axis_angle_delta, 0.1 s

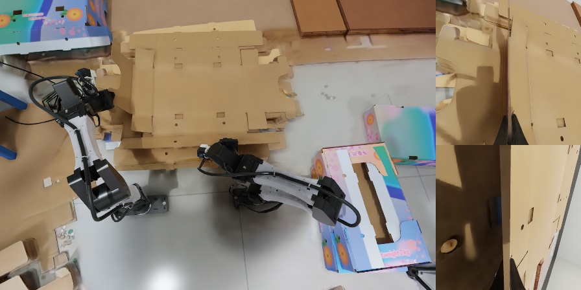R 208 -115 125, 80 4 -59, 60 -3 80, 3. L 378 298 228, 74 -28 -62, -3 -92 38, 3. Camera -151 -29 1017, 36 -6 -93, -8 -100 3

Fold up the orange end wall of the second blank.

right position: -0.1 0.2 0.0; rotation: 0.73 -0.02 0.68 0.9; gripper: 0.0
left position: -0.1 -0.8 1.4; rotation: -0.98 -0.22 0.00 3.2; gripper: 0.0
